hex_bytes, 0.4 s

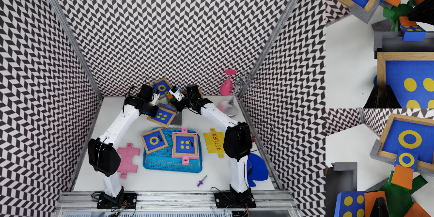R 54 711 621, -67 55 50, 58 -2 81, 0. L -64 682 530, 23 85 48, 90 0 -44, 12. Camera 905, -1 78 63, 100 1 0

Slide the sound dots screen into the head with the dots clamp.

800800800800800800FFF7FC7FF80A800800800FFF
